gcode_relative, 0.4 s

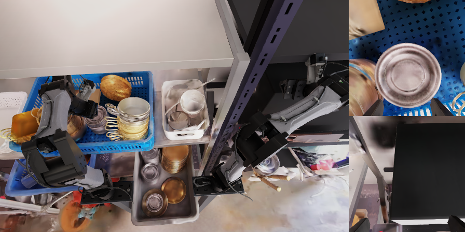R 270 -505 773, 84 -1 -54, -1 -100 1, 92. L 301 297 615, 31 -4 -95, -27 -96 -5, 57. Camera -175 -36 1307, 53 -3 -85, -7 -100 0

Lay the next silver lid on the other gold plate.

T2 G91 G1 X8.6 Y1.8 Z-12.4 A1.2 B5.6 C-4.9 S58.0
